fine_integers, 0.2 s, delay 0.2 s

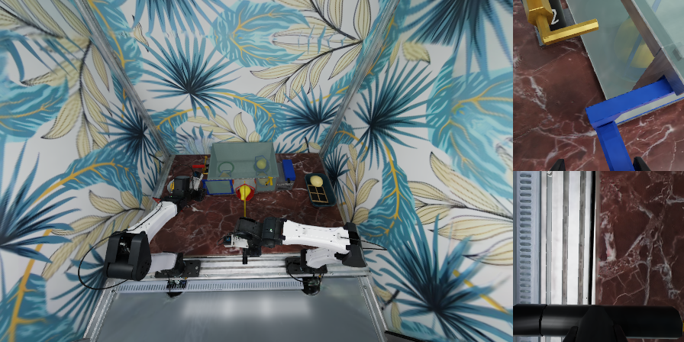R 59 -15 178, 1 37 -93, 100 2 2, 24. L 366 237 127, 67 -23 -71, -32 -95 1, 47. Camera -105 -34 923, 60 -4 -80, -3 -100 3
5859,-1543,17824,-20031,-20450,-4007,2395,36606,23676,12712,27537,-4423,11340,4750

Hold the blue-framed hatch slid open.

9583,-1606,18171,-19662,-20761,-3820,0,36606,23676,12712,27550,-4408,11353,4754
